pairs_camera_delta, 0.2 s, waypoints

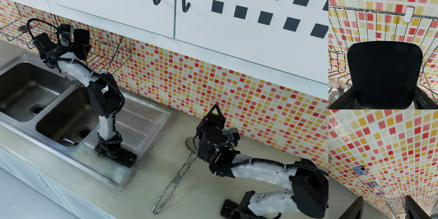R 180 9 931, 23 -75 62, -29 55 78, 59. L -366 -282 1093, 37 -53 77, 93 22 -30, 80. Camera 994, 0 -67 -74

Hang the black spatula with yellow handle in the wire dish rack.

R: position x=+0 y=+0 z=+0 rotation rx=+0.1 ry=-0.1 rz=+0.0 grip=+1 | L: position x=+6 y=+3 z=+7 rotation rx=-0.7 ry=-0.1 rz=+3.5 grip=-41
